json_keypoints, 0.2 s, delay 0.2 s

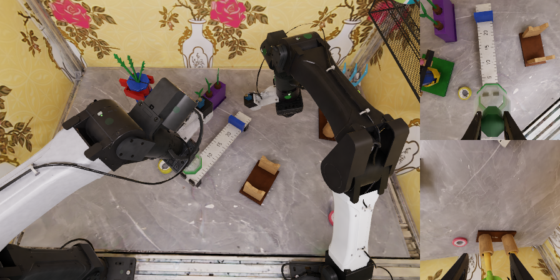R 436 -217 164, 16 -27 -95, 99 3 16, 44. L 255 58 243, 35 -28 -89, -68 -74 -4, 24. Camera 10 -9 726, 49 3 -87, 2 -100 -2
{"right": {"points": [416.9, -184.5, 277.8, 404.2, -217.8, 158.8, 467.8, -215.6, 168.8]}, "left": {"points": [212.5, 91.7, 349.6, 240.2, 42.0, 241.7, 269.9, 74.3, 243.4]}}

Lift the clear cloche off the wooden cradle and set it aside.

{"right": {"points": [413.3, -165.1, 287.5, 403.8, -170.0, 163.6, 467.8, -170.0, 175.8]}, "left": {"points": [201.5, 149.7, 361.7, 239.7, 104.1, 255.5, 261.6, 138.2, 256.4]}}
